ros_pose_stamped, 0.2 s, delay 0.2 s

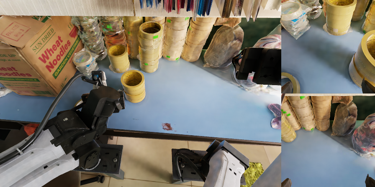R 191 -245 304, 83 0 -56, 0 -100 -1, 92. L 213 167 106, 87 15 -47, 16 -99 -2, 90. Camera -82 -5 552, 56 8 -83, 8 -100 -4
right_pose: {position: {x: 0.1907, y: -0.2453, z: 0.3039}, orientation: {x: -0.882, y: 0.004, z: -0.471, w: 0.003}}
right_gripper: {position: 0.0918}
left_pose: {position: {x: 0.2135, y: 0.1669, z: 0.1058}, orientation: {x: -0.856, y: -0.063, z: -0.512, w: 0.048}}
left_gripper: {position: 0.0904}

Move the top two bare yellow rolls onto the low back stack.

right_pose: {position: {x: 0.1908, y: -0.2453, z: 0.3040}, orientation: {x: -0.882, y: 0.004, z: -0.472, w: 0.003}}
left_pose: {position: {x: 0.2021, y: 0.1147, z: 0.0966}, orientation: {x: -0.851, y: -0.003, z: -0.525, w: 0.003}}
left_gripper: {position: 0.0918}
